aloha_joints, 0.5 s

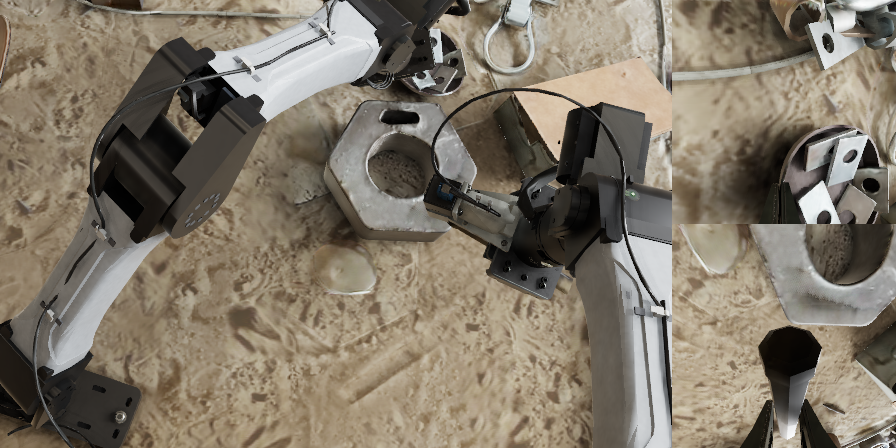R joints 7 83 67 -63 -5 -79, 285 -182 126, 18 12 -98, 98 -8 17, 20. L joints -27 135 110 -36 -7 -54, 515 -11 32, 47 -11 -87, 40 -86 32, 4. Camera -2 4 851, 32 -2 -95, 30 -95 12
[-0.472, 2.354, 1.912, -0.634, -0.121, -0.945, 0.04, 0.115, 1.453, 1.171, -1.092, -0.095, -1.382, 0.22]

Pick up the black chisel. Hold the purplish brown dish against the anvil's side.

[-0.458, 2.369, 1.903, -0.630, -0.117, -0.934, 0.00, 0.274, 1.437, 0.900, -1.052, 0.266, -1.392, 0.00]
